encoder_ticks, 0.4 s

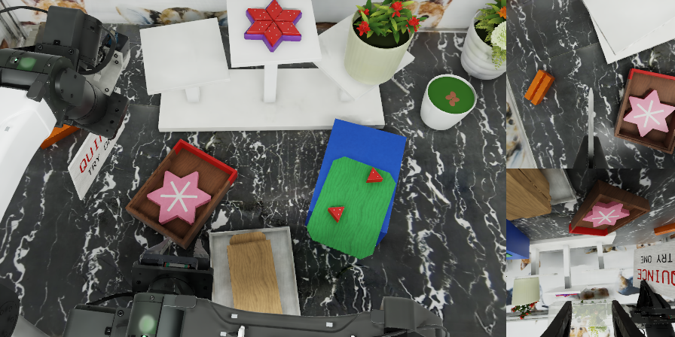R joints 85 121 112 -73 55 -93, 177 116 186, 82 0 -58, 5 100 8, 39. L joints -10 97 94 -64 -5 12, 388 256 201, 39 4 -92, -31 -93 -17, 3. Camera -17 6 836, 44 1 -90, 2 -100 -1
3013,3430,3319,1222,2673,986,39,1931,3151,3113,1322,1987,2188,3

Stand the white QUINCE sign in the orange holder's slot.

3013,3426,3317,1230,2672,983,40,2069,3305,3285,1261,2132,2483,0
